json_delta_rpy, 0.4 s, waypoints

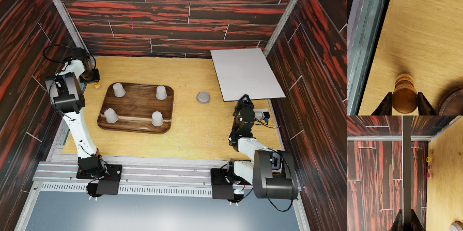R 328 -359 191, 95 -32 -5, -5 0 -100, 9. L 507 445 61, 39 11 -91, 27 -96 0, 32. Camera -190 -31 886, 50 1 -86, 3 -100 1

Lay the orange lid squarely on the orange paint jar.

{"right": {"position": {"x": 0.0, "y": -0.3, "z": -0.2}, "rotation": {"roll": -0.1, "pitch": -0.2, "yaw": 0.1}, "grip": 0.00}, "left": {"position": {"x": 2.7, "y": 1.4, "z": -9.2}, "rotation": {"roll": -0.4, "pitch": 1.2, "yaw": -0.2}, "grip": 0.28}}
